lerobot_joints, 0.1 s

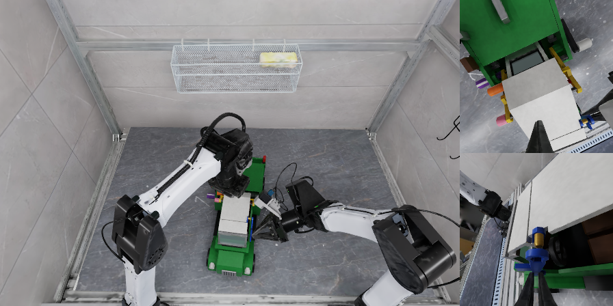R joints 30 95 44 -5 -63 -8, 209 -11 115, -22 90 -38, 75 -9 -66, 6. L joints -38 109 106 -79 3 -8, 305 57 192, 8 -15 -99, -52 -85 9, 0. Camera -111 65 899, 63 0 -78, 0 -100 0
{"right_j1.pos": 29.9, "right_j2.pos": 95.3, "right_j3.pos": 43.7, "right_j4.pos": -4.6, "right_j5.pos": -63.1, "right_j6.pos": -8.4, "right_grip.pos": 7, "left_j1.pos": -38.3, "left_j2.pos": 108.6, "left_j3.pos": 106.2, "left_j4.pos": -78.6, "left_j5.pos": 2.9, "left_j6.pos": -7.7, "left_grip.pos": 0}

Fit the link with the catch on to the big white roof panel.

{"right_j1.pos": 30.2, "right_j2.pos": 95.8, "right_j3.pos": 44.0, "right_j4.pos": -4.0, "right_j5.pos": -63.0, "right_j6.pos": -7.8, "right_grip.pos": 0, "left_j1.pos": -38.3, "left_j2.pos": 108.6, "left_j3.pos": 106.2, "left_j4.pos": -78.6, "left_j5.pos": 2.9, "left_j6.pos": -7.7, "left_grip.pos": 0}
